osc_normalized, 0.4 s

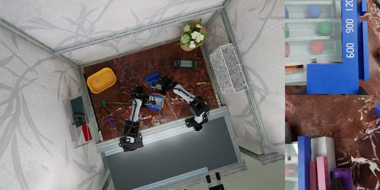R 341 -37 38, -9 58 -81, 80 -44 -40, 0. L 267 78 62, -32 -39 -86, -88 46 13, 59. Camera 285 116 1378, 5 -1 -100, -27 -96 0

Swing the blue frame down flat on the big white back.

[0.000, 0.000, 0.000, 0.000, 0.000, 0.000, 1.00, 0.004, 0.000, 0.001, 0.000, 0.000, 0.000, 0.00]
